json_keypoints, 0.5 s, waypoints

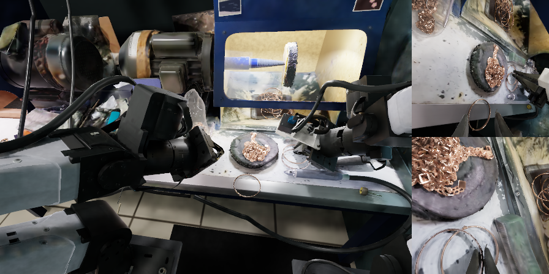R 306 -131 16, 47 46 -75, 88 -28 38, 5. L 213 62 85, 62 -46 -64, 14 -74 66, 26. Camera -77 -1 430, 69 18 -70, 17 -98 -9
{"right": {"points": [249.5, -186.1, 105.6, 295.5, -127.1, 10.9, 317.4, -134.1, 20.5]}, "left": {"points": [138.6, 117.0, 161.2, 215.8, 44.8, 99.9, 209.5, 78.6, 69.5]}}

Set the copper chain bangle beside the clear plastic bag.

{"right": {"points": [256.3, -184.2, 140.4, 305.5, -128.1, 45.8, 325.0, -134.7, 54.7]}, "left": {"points": [138.4, 114.6, 164.1, 216.4, 43.3, 102.9, 210.1, 76.3, 73.0]}}
